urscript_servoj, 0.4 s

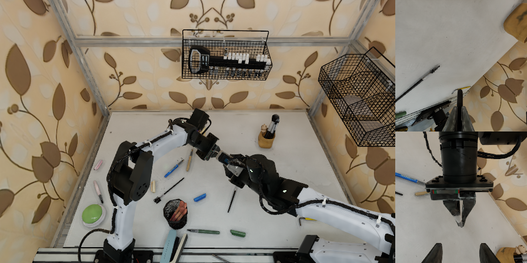R joints 48 66 40 0 16 -29, 282 -59 207, 78 47 -42, 63 -57 53, 40. L joints -31 117 95 -38 38 -78, 363 -40 133, -1 -72 -69, 59 -56 58, 6. Camera -141 44 857, 66 1 -75, 1 -100 -1
servoj([0.8397, 1.1539, 0.6987, 0.0025, 0.2794, -0.5030]) # right
rq_move(146) # right
servoj([-0.5491, 2.0496, 1.6509, -0.6689, 0.6688, -1.3535]) # left
rq_move(239) # left

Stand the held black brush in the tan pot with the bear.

servoj([0.8575, 1.1215, 0.6792, 0.0427, 0.2742, -0.5272]) # right
rq_move(145) # right
servoj([-0.5526, 2.0575, 1.6773, -0.7211, 0.7075, -1.3764]) # left
rq_move(255) # left
